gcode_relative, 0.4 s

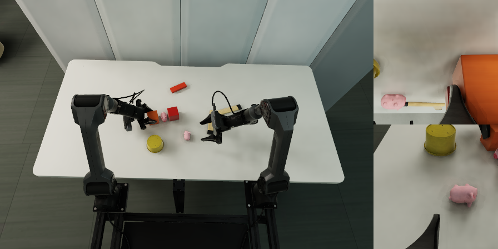R 280 -80 64, -1 83 -56, 100 2 0, 79. L 374 163 33, 16 -68 -71, 98 22 0, 50. Camera -189 25 1021, 47 -3 -88, -2 -100 2

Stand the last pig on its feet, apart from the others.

T1 G91 G1 X2.9 Y34.7 Z-22.7 A0.4 B0.3 C0.3 S78.2
T2 G91 G1 X-1.1 Y0.6 Z0.2 A0.0 B0.2 C0.0 S79.6
